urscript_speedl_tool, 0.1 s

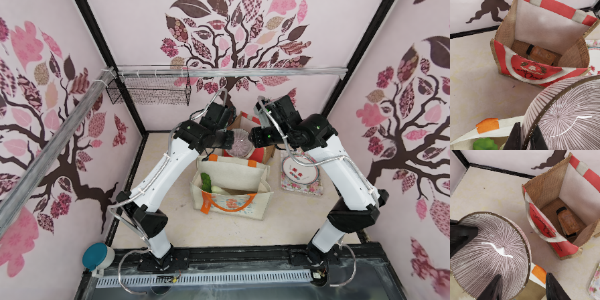R 115 478 459, -36 70 61, 92 15 37, 41. L 5 520 484, 30 72 63, 94 -12 -30, 7. Camera 878, 1 77 64, 100 -1 0

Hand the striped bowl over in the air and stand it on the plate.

speedl(in_tool([0.001, 0.001, 0.051, -0.01, -0.02, 0.00]), a=5) # right
rq_move(148) # right
speedl(in_tool([0.000, 0.000, 0.000, 0.00, 0.00, 0.00]), a=5) # left
rq_move(255) # left
